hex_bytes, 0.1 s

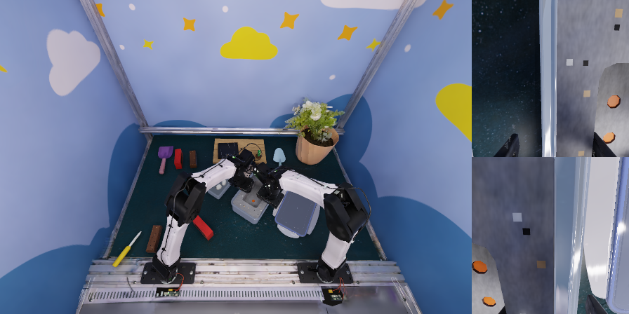R 169 825 402, 2 100 8, 82 3 -57, 51. L 61 825 475, 26 96 11, 81 -16 -56, 54. Camera 880, 2 78 63, 100 -2 0

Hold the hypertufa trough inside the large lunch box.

8067FB7C08057FF80A77280B80F7C97F87FB8056F8
